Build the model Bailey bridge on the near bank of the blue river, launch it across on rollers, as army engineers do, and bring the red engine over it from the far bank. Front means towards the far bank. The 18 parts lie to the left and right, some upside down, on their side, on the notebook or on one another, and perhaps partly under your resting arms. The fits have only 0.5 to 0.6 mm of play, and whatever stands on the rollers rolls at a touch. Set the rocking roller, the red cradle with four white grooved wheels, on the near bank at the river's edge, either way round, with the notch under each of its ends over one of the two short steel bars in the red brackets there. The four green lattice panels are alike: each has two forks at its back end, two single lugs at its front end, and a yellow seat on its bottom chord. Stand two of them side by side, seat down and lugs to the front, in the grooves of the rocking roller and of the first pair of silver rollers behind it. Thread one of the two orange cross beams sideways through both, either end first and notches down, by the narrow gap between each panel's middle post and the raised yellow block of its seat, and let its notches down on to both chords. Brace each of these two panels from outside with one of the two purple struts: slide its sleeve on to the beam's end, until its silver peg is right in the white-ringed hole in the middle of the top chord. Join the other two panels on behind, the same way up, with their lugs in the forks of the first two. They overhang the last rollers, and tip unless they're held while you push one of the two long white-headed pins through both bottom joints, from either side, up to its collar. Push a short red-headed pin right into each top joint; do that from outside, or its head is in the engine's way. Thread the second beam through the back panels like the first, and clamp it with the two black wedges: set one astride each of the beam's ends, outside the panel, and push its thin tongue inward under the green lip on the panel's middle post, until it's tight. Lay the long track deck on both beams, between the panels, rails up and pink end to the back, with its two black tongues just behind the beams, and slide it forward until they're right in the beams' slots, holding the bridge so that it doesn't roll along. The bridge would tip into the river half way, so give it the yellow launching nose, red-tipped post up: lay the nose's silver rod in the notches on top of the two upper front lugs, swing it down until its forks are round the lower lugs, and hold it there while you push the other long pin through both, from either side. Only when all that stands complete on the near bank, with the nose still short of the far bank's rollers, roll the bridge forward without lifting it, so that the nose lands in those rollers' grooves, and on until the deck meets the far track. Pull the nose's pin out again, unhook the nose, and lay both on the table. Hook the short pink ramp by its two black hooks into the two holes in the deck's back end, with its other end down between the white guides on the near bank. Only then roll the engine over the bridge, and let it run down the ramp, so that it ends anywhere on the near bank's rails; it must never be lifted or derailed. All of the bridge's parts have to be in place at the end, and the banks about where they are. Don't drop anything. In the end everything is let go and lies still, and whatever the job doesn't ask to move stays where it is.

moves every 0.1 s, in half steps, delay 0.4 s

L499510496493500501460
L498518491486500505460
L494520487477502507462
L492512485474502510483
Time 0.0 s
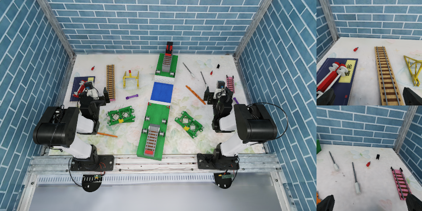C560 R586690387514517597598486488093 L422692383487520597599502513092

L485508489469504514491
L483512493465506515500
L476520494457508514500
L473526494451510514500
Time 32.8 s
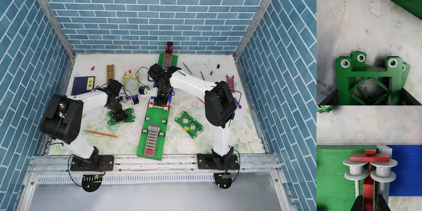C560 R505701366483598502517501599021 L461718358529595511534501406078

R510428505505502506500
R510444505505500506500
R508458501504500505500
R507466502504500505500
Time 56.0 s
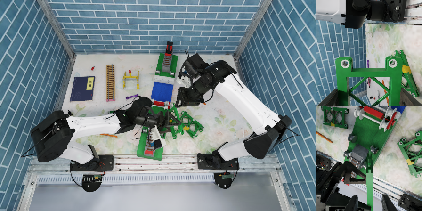C560 R528662340461592499590538523033 L525679323592539493461592499078

R491526502
R493522504
R494522502
R494524500
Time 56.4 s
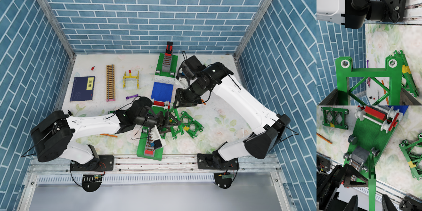C560 R526664340461592500589538524033 L525680323592539493461592499078

R496522498
R497518497498500501500
R500512497
R500508497
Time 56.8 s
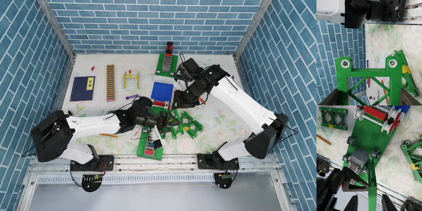C560 R524667341461592500590538523033 L525680323592539493461592499078

R502508496
R502508496
R502508496
R502508496
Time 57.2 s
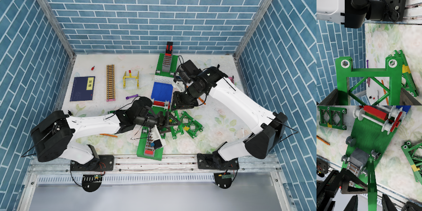C560 R524669341461592500590538523033 L525680323592539493461592499078

R502506496500500500467
R500500497501500502467
R499496498501500502487
R499496498500500503490
R499496498500500503490
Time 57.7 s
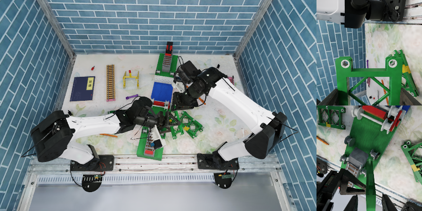C560 R524670340462592499590537523023 L525680323592539493461592499078

R499496498500500503490
R499496498
R499496498
hold
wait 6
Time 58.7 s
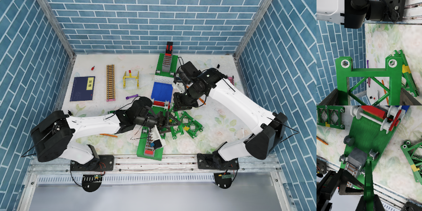C560 R524671340462592500590537523011 L525680323592539493461592500078

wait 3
L500502500498500501515
L500502500498500501515
L500502500498500501514
R504504505
R507508508503502495490
R507508508505502493490
R507508508503502492490 L496502498
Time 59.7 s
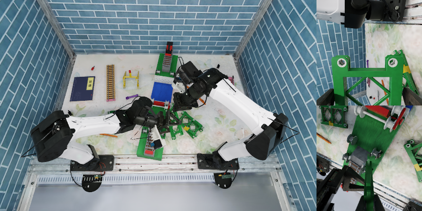C560 R523670339459591498588540523011 L525680323592539493461592499092

R507508508502502493490 L492502499
R505506506 L476498497500504503500
R503506503 L464496495
R501504502 L467494492
